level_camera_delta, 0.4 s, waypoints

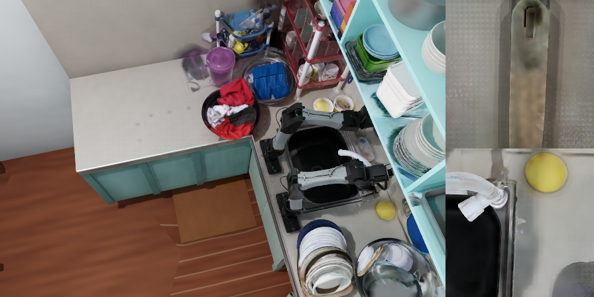R 606 1501 536, 46 88 12, 25 0 -97, 92. L 777 1407 835, 97 -1 24, 24 0 -97, 44. Camera 1964, 0 90 43, 100 0 0

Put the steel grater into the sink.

R500500500 L510514502500502504499
